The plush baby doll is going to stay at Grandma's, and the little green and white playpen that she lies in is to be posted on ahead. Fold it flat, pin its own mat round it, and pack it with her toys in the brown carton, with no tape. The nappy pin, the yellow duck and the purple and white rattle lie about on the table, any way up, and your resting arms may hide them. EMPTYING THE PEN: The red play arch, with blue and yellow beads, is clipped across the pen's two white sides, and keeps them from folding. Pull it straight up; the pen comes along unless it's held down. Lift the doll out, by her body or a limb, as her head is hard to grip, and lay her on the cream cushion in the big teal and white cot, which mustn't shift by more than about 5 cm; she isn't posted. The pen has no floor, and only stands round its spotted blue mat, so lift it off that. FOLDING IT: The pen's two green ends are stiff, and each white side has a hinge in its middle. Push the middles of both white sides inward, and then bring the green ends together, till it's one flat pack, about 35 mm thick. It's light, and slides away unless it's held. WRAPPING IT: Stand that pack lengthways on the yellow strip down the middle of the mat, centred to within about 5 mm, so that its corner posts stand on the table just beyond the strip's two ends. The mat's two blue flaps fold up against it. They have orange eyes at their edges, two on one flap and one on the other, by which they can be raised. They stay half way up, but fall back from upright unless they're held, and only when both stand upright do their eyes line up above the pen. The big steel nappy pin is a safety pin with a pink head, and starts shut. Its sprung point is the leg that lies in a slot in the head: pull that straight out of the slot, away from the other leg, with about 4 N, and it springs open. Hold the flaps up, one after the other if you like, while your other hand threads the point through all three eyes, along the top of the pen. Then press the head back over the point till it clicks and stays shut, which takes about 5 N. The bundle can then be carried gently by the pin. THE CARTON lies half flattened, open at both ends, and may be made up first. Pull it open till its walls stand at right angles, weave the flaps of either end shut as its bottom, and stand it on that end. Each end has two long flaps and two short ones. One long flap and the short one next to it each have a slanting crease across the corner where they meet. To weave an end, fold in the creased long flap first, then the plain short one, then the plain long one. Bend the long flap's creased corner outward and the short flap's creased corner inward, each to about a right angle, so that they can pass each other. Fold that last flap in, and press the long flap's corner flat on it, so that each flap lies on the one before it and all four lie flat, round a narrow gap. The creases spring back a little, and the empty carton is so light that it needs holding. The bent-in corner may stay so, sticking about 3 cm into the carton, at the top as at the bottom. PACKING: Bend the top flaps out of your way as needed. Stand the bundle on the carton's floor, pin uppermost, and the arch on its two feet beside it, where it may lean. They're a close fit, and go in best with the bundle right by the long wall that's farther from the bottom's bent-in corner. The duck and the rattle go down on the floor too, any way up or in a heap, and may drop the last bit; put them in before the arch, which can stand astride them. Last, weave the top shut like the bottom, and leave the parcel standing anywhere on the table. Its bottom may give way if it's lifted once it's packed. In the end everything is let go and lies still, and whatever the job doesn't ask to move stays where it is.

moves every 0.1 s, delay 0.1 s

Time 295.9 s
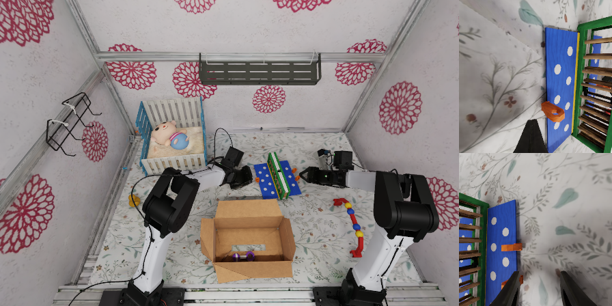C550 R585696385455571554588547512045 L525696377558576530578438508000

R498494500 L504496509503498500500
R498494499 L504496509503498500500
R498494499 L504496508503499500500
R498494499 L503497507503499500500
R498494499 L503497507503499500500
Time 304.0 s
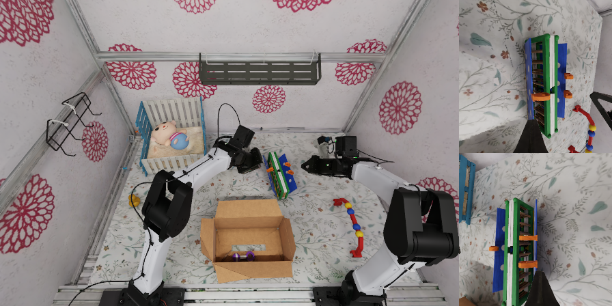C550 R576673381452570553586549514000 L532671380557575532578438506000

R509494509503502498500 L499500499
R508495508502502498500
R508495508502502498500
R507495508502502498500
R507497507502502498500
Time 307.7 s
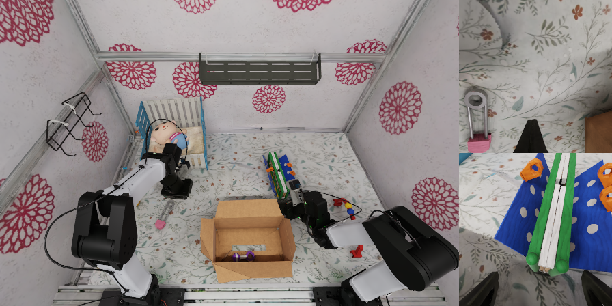C550 R557692356466553577592503539091 L458683349518598507597484485000

R504510507504504499500 L458509479495507511500
R504507507504504499500 L466507483495505509500
R503504509504505499500 L468507483495506509500
R503500510504505500500 L471507484496506509500
R503499511504505500500 L470507483496505509500
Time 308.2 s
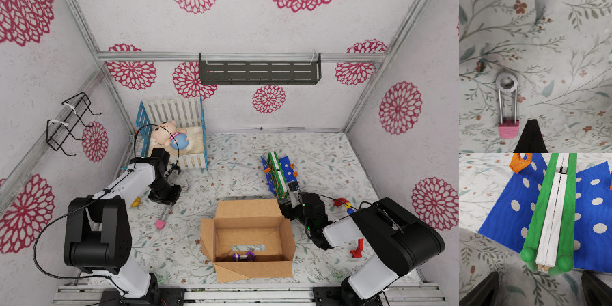C550 R557696356467553578592502538091 L446685344509600504597492479000

R502499512504505500500 L472505485496504508500
R502498513504505500500 L477504488496504507500
R502497513504505500500 L483504490496504506500
R500496516505506501500 L489503491496503504500
R499496518505506501500 L494503493497502503500
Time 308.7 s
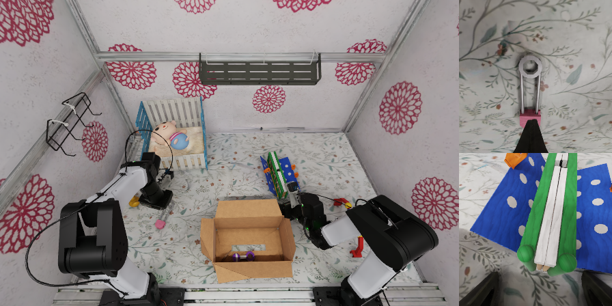C550 R557697357468554578593501537091 L438687340502600502597498475000

R499496519505506501500 L496502494497501502500
R499495520506506502500 L497502495497500502500
R499495520506507502500 L497502495497499502500
R499496520506507502500 L497502495497499501500
R500496517505506501500 L498501495497499501500
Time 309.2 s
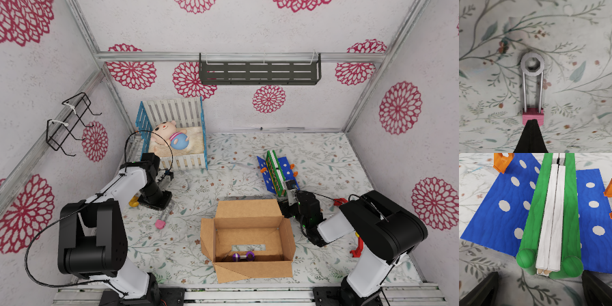C550 R556698360471553580594500534091 L437687340501600501596499473000

R502496513504506501500 L498502495497499501500
R503496510504505501500 L498502495497499501500
R503497509503505501500 L498501496
R503497509503505501500 L498502496
R503498508503505500500 L498502496497499501500
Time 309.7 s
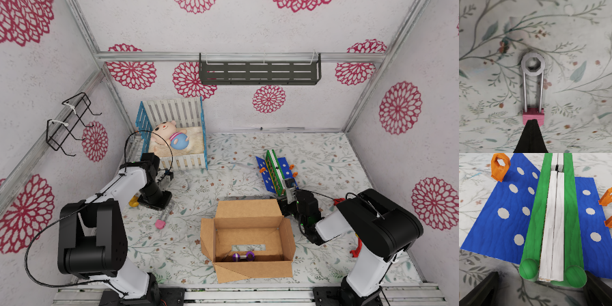C550 R556698362471551581594500533091 L437687340501600501596499473000

R503498508503504500500 L498501496
R503498508503504500500 L498502496
R504499508503504500500 L498502496
R504499508503504500500 L498501496
R503499508503504501500 L498502496
R503499508503504501500 L498502496
R504499508502504501500 L498502496
R504499508502504500500 L498501496
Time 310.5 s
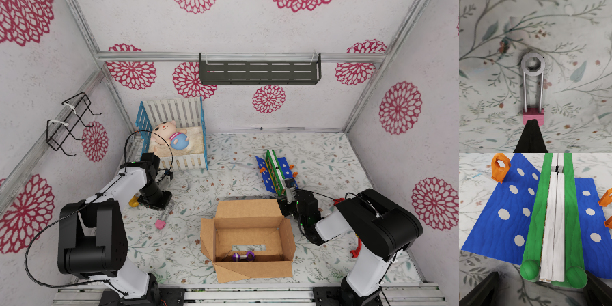C550 R556698362471551581594500533091 L437687340501600501596499473000

R503499508502504500500 L498502496
R503499508502504500500 L498501497
R504499508502504500500 L498501497
R504499508502504500500 L498501497
R503499508502504500500 L498501497
R504499508502504500500 L499501497
R504499508502504500500 L499501498
R504499508502504500500 L499501499
R504499508502504500500
R504499508502504500500
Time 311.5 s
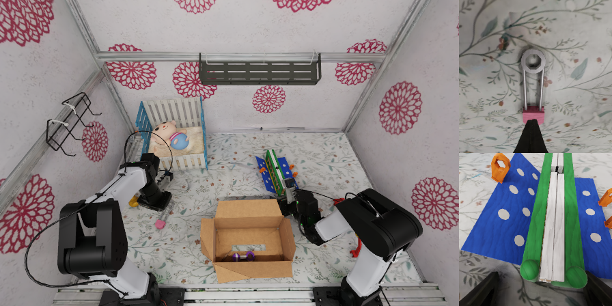C550 R556698362471551581594500533091 L437687339501600500596499474000

R503499507502504500500
R503500505502503501500
R502500502
R502501500
R502501499
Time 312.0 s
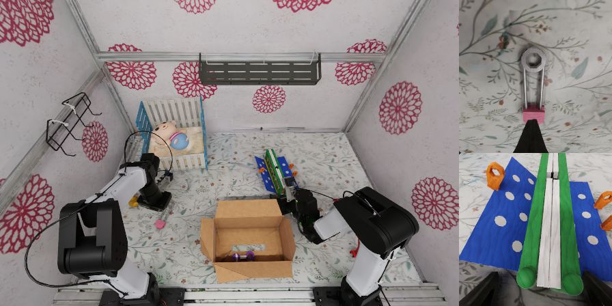C550 R556697364473549583595500531091 L436687339501600500596499474000

R503502499
R503502499
R503502499
R502503499
R503498494499502500479
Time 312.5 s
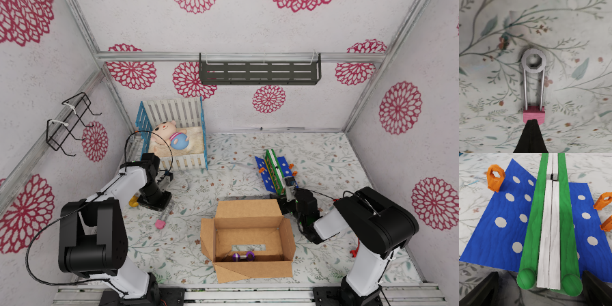C550 R556697364473549583595500531091 L436687339501600499596499474000

R504494489499502500479
R506490485499502500488
R505486480
R507484482
R510484483497501500500
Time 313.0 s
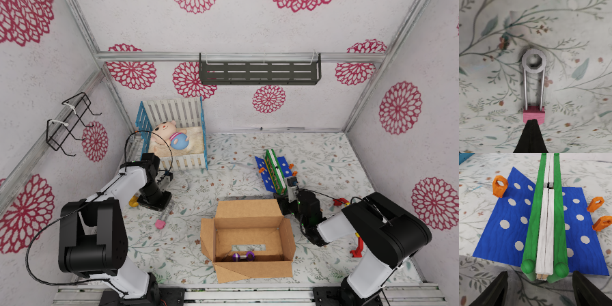C550 R556692362473547584595500530071 L436687339501600499597499474000

R514481486495501500500
R516480488493500500500
R518481489492500500500
R516482490491499500500
R517488497488498503500
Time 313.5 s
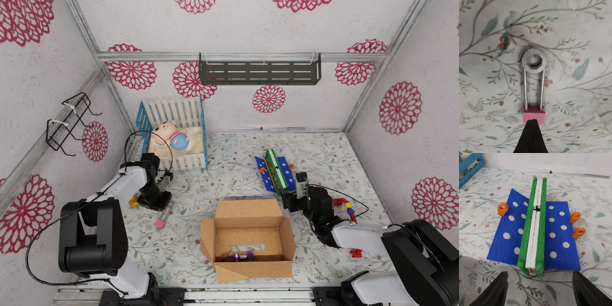C550 R561680360474546585596502528071 L436687339501600499597499474000

R519494504486498505500
R523505514483497507500
R522513518481496509500
R514517513483495508500
R512519512483494510500
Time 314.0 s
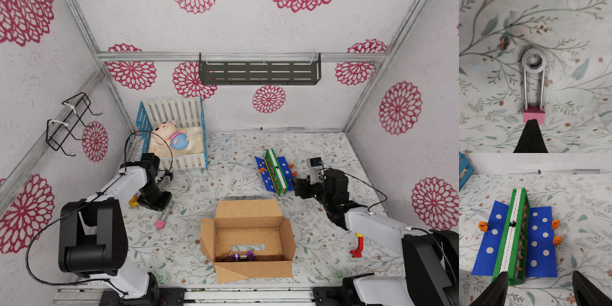C550 R572675368473554580596514523071 L436687339501600499597499474000

R513516514483493511500
R510512514486494510500
R514511517485495510500
R513512515484494512500
R510512512486494510500
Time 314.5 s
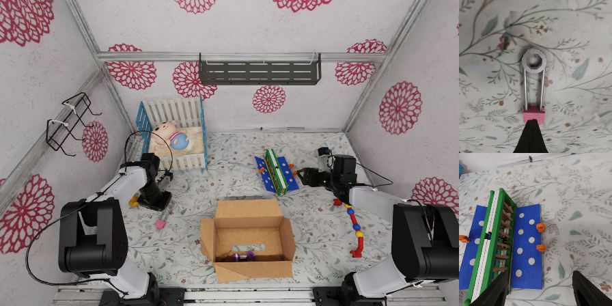C550 R580678378466562570594528521071 L436687339501600499597499474000

R511515511486495510500
R507519509485495511500
R501523509487495510500
R496526505489496508500
R491527498491496506500
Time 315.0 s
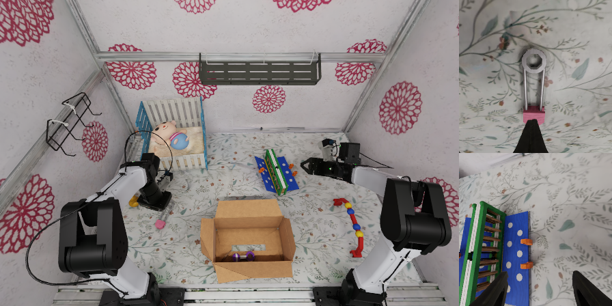C550 R586683388458567562590540517071 L436687339501600499597499474000

R490523499493497505500
R491518501495497504500
R492510501497498504500
R491508501498498504500
R491507501498498503500
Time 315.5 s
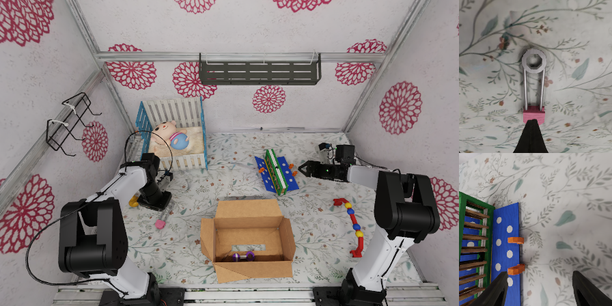C550 R586690389456570557589544515071 L436687339501600499597499474000

R490508502498498503500
R490510502498498503500
R491510502498498503500
R492509501498498503500
R493506500499498503500
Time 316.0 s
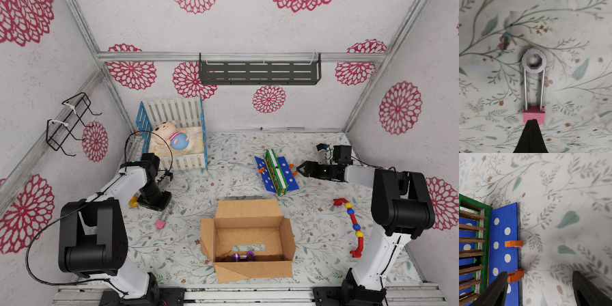C550 R585693390455570556588545515071 L436687339501600499597499474000

R493503499499498503500
R493501499499498503500
R493502498499498503500
R493502498499498503500
R493503497498498503500
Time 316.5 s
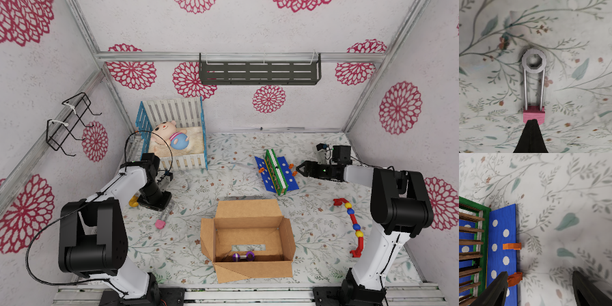C550 R585694391455570556588545514071 L436687339501600499597499474000

R493503497498498503500
R493503497498497503500
R493503497498497502500
R493504496498497502500
R494504495498498502500
R493505495498498502500
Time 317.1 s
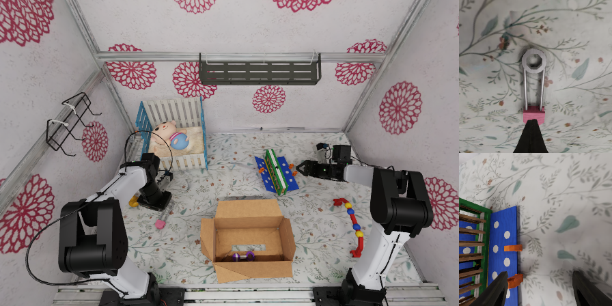C550 R585693392455569557588545515071 L436687339501600499597499474000

R493505495498498502500
R493505495498498502500
R493505495497498502500
R494505494497498502500
R494505495497498502500
R495505495497498502500
R495505495497498502500
R495505495497498502500
R495505495498498502500
R495504495498498502500
R496504495498498502500
R497504495498499502500
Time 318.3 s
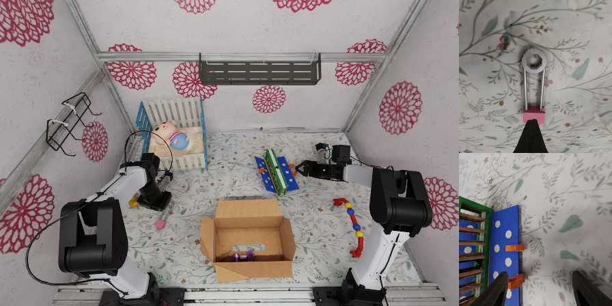C550 R584693392454569556587546516071 L436687339501600499597499474000

R497504495
R497504496
R497504496
R497504496498499501460
R497504496498499501460
